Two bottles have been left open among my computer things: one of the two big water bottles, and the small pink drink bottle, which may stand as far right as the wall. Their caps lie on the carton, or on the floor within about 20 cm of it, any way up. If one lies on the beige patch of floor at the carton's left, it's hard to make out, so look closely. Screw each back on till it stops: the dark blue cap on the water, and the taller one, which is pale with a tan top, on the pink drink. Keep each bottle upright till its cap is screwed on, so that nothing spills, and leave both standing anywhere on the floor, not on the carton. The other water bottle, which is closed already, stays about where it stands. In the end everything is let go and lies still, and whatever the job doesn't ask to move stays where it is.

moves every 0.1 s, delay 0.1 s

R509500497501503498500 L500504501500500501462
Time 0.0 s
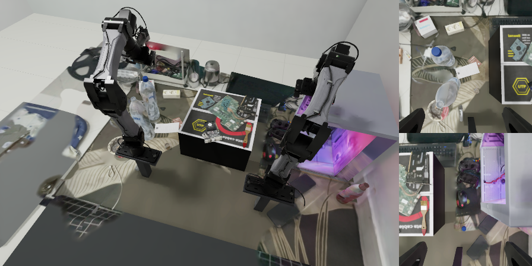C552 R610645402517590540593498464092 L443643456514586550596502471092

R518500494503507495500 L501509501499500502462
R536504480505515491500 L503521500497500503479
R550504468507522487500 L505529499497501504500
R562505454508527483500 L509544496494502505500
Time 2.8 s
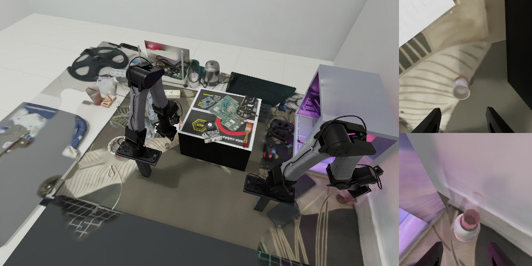C552 R677720346577561519524499403055 L457750431502600505586501448054

L494503493497499503500
L494503493498499503500
L495502494498499502500
L496501495
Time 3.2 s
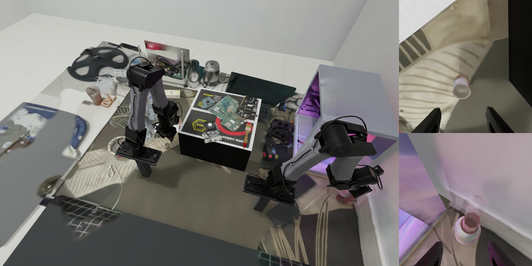C552 R678720347578560520525500403055 L456751430500600505586502449054

L498500497
L499500498
L499500498
L499500498
L499500498
L499500498
hold
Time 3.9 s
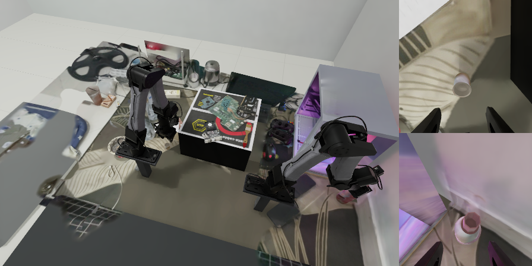C552 R678720347578560520525501403055 L456751430500600504586502449054

hold
hold
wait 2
R498504503503496502500 L502502504502500499500
R496508507506491505500 L503505506503500499500
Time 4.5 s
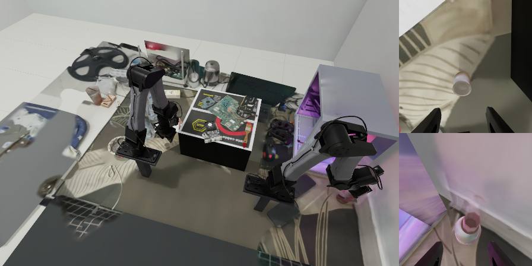C552 R678720347577560521525501403054 L456751429499600503586502449054

R500509505507488506500 L503511508504500498500
R506507504507485506500 L504516511506500497500
R514501499504488502500 L504521512507500497500
R516498496500491500500 L504524512507500497500
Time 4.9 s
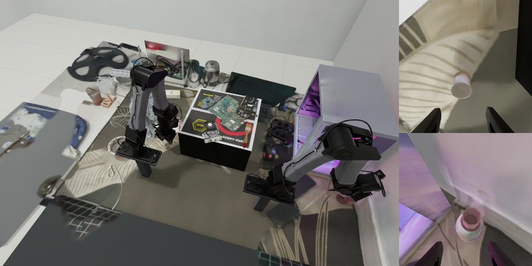C552 R678723346573562529531509405054 L455755428498600501586503449054

R508499499499493500500 L503524510505500497500
R503500503499494500500 L504522509505500497500
R503501504499495500500 L504516510504501498500
R506501505499496499500 L505511511504500498500
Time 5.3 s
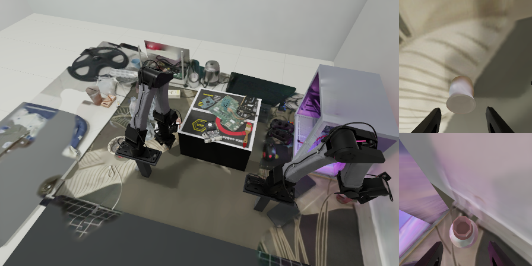C552 R681723344572561532534509406054 L453763425496600499586503449054

R511503506499497499500 L507505514505500497500
R515504508499497498500 L508502516506500497500
R518505510499497498500 L508501516506500497500
R519505510499497497500 L508500515505500497500
